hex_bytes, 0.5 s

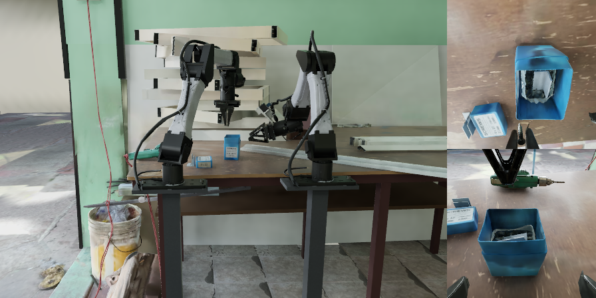R 114 258 1429, -95 29 14, 14 0 99, 91. L 13 203 1426, -1 100 -2, 99 1 -13, 5. Camera 347, 0 21 98, 100 0 0

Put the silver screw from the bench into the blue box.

8067FE8008027FF7FD0007F38648F47F37E07FAFFF
